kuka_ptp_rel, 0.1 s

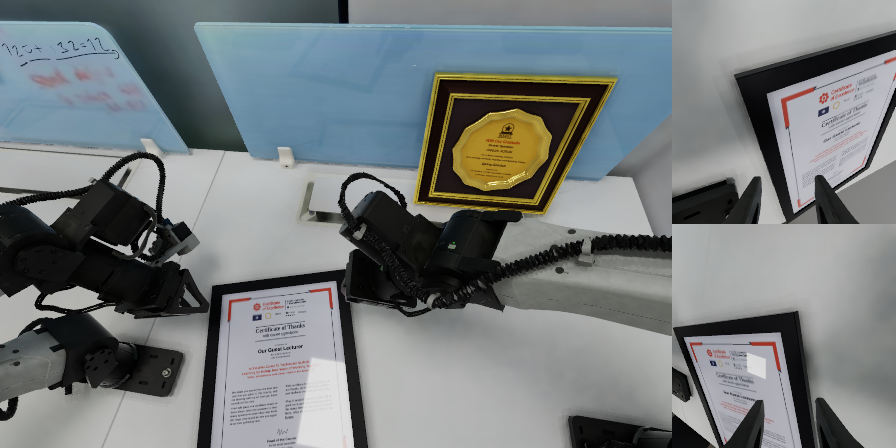R joints 67 108 74 -30 -6 65, 162 18 75, 8 46 -88, 8 -89 -45, 38. L joints -25 51 31 -61 25 -32, 97 276 76, -4 -45 -89, 10 -89 44, 38. Camera 1 -9 568, 48 14 -87, 15 -99 -7

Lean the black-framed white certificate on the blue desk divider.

R: PTP_REL {A1 0.05, A2 0.06, A3 -0.02, A4 0.08, A5 0.00, A6 0.01}
R: GRIP(36.6)
L: PTP_REL {A1 0.01, A2 -0.30, A3 -0.11, A4 -0.04, A5 -0.03, A6 -0.16}
L: GRIP(36.6)
